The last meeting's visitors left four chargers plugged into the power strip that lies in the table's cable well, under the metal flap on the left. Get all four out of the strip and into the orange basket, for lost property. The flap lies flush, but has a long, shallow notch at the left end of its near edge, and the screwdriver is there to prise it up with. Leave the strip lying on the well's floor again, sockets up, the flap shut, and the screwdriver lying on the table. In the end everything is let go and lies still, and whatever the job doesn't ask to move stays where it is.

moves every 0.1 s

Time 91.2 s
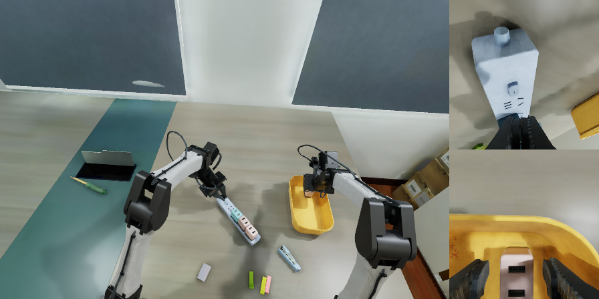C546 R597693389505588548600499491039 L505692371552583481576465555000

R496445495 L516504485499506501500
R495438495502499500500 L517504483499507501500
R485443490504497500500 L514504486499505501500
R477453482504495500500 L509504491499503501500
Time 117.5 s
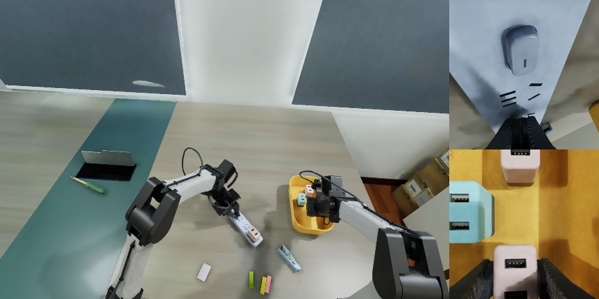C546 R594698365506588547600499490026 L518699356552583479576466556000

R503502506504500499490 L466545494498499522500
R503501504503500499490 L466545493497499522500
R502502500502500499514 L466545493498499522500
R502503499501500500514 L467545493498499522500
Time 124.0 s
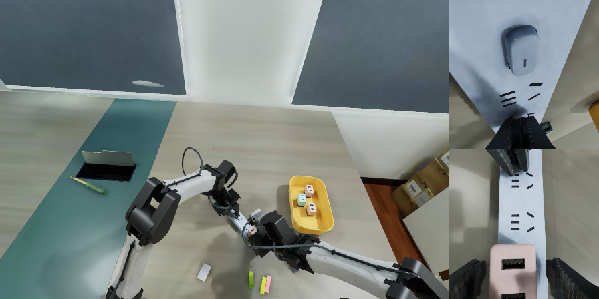C546 R532696337462576552580499560043 L518699356552583479576466556000

R500500500500500500460 L466545494498499522500
R500500500500500500460 L467545493498499522500
R501501501500500499474 L466545493497498522500
R501501501500500499474 L466545493497499522500
R501501501500500499474 L466545493497499522500
R495483507504500503490 L466545493497499522500
R489465513509500507490 L466545493497499522500
R491446510507500506490 L466545493497499522500
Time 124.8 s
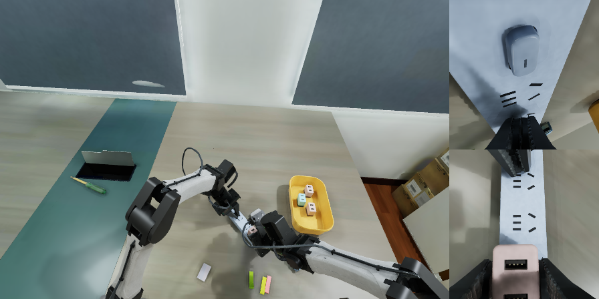C546 R532696337462577552580499560026 L518699356553582479576466555000

R494427508506500504490 L466545493497499522500
R494429508506500505490 L466545494498499523500
R498425502504500504490 L466545493498499523500
R510446488495500495490 L466545493498499523500
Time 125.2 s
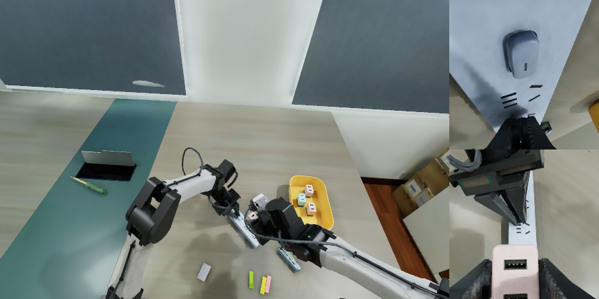C546 R529673340458570557580500560026 L518699356553582479576466556000

R514473483491500492490 L466545493498499523500
R512485486493500494490 L466545493498499523500
R510499488495500496490 L466545493498499523500
R507500491496500497490 L466545493498499523500
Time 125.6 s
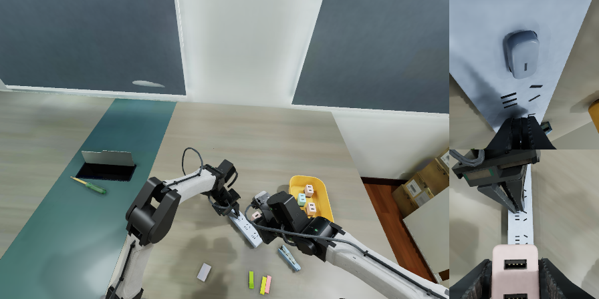C546 R532669337462576553580499560026 L518699356553582479576466556000

R503495496 L466545493498499523500
R502493497 L466545493498499523500
R500491499 L466545493498499523500
R499491501 L466545493498499523500
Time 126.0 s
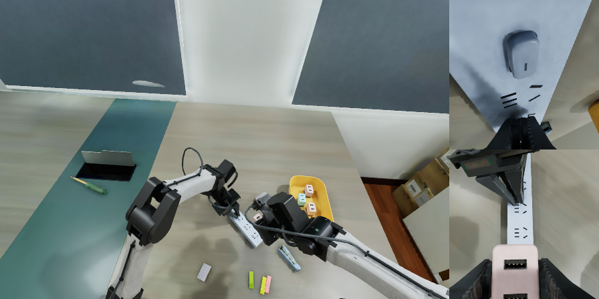C546 R533670336463578551580499560026 L518699356553582479576466556000

R498492501 L466545493498499522500
R498496501 L466545493498499522500
L466545493498499523500
L466545493498499523500
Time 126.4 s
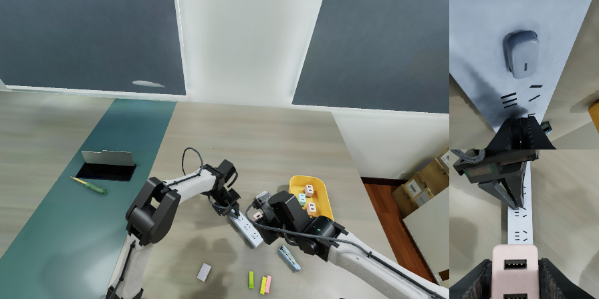C546 R532668336462577552580499560026 L518699356553582479576466556000

R505501504499502500490 L466545493498499523500
R519504515497508498490 L466545493498499523500
R540507529493517496490 L466545493498499523500
R563511541489527494490 L466545493498499523500
R581518543484533493490 L466545493498499523500
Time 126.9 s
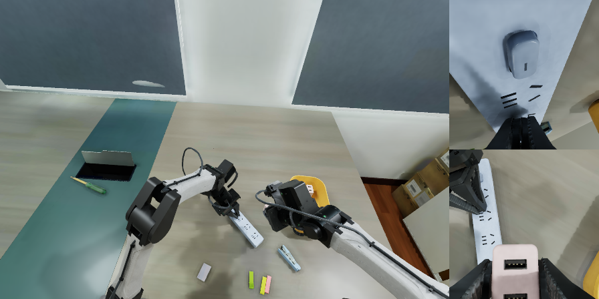C546 R546667347475580555591499542026 L518699356553582479576466556000

R593523534480536493490 L466545493498499522500
R597524522479536495490 L466545493498499523500
R590523509479533497490 L466545493498499523500
R574520499481527498490 L466545493498499523500
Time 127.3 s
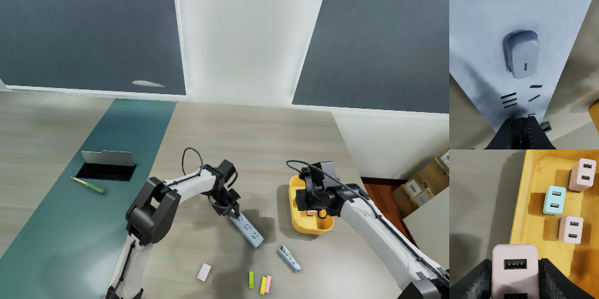C546 R577671357499589546600500502026 L518699356553582479576466556000

R549517494485518499490 L466545493498499523500
R524514491489509500490 L466545493498499522500
R509512491492503500490 L466545493498499523500
R503511493494501500490 L466545493498499523500
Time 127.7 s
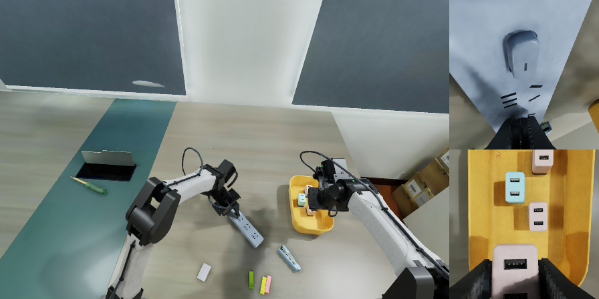C546 R586672356504592539600499491026 L518699356553582479576466556000

R501509496495500500490 L466545493498499523500
R500509497496500500490 L466545493498499522500
R500509497496500500490 L466545493498499523500
R500508497496500500490 L466545493498499523500
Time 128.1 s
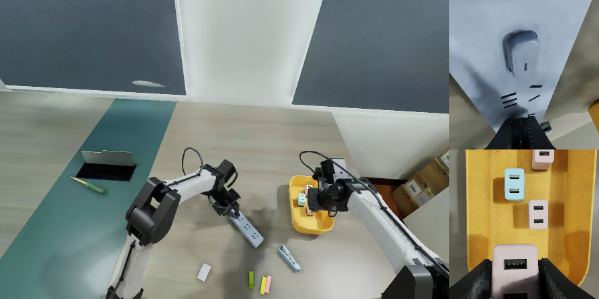C546 R586674356504593537600499491026 L518699356553582479576466556000

R500506497 L466545493498499523500
R501503498 L466545493498499523500
L466545493498499522500
L466545493498499523500
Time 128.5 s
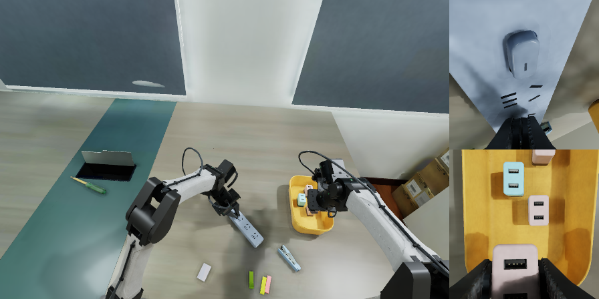C546 R586675355504593535600499491026 L518699356553582479576466556000

L466545493498499523500
L466545493498499523500
R501510501 L474532495499499517500
R501519502 L483520497500499511500
R500526502 L489511498500500508500
R501532501 L493497498501500505500
R501533503501501500490 L497483499501500503500
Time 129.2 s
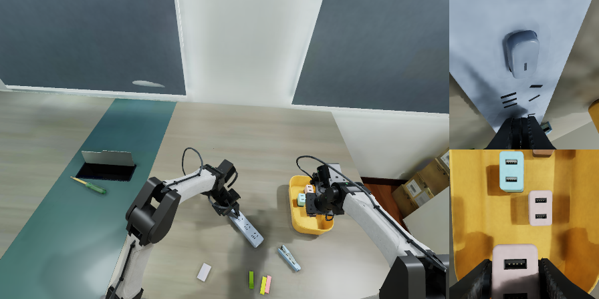C546 R586682355504594534600499491026 L518699356553582479576466556000

R500529505 L500474500501500501500
R500531507503501500490 L500475500
R500533507503501500490 L502476500
R500535506503501500490 L502479500
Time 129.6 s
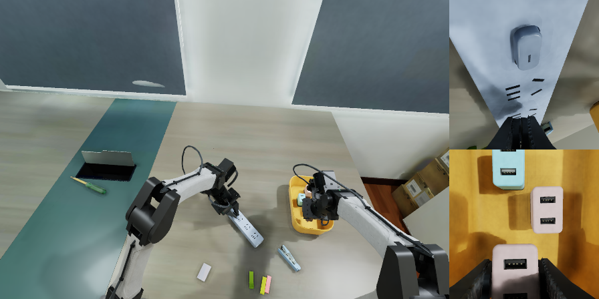C546 R586692355505594533600499490026 L517698356550584479577469556000

R500535506503501500490 L502480500
R500523506504501500490 L503479501503500498500
R500512507504501500490 L504479502503500498500
R500503506504501500490 L504480502503500497500
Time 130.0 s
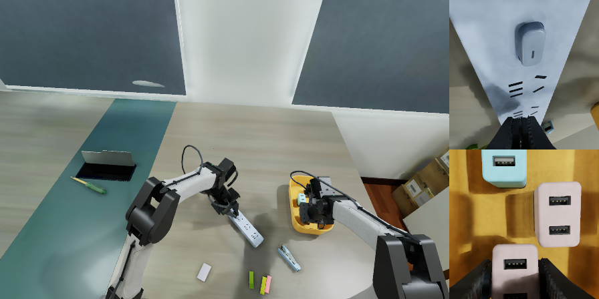C546 R586698356505594534599499490026 L517697356550584478577469556000

R500502504 L503482502503500497500
R500503501501500500514 L502486500502500498500
R501504500501500500514 L502492500
R501504498500500500513 L501498500
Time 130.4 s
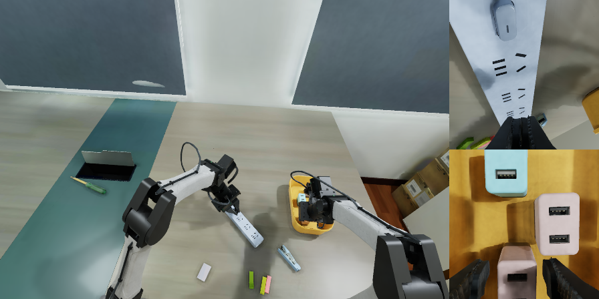C546 R586698357504593536599499490039 L517693356551584481576466555000

R500504497
R501502498
R500501499
R500486499 L502498496502500503514
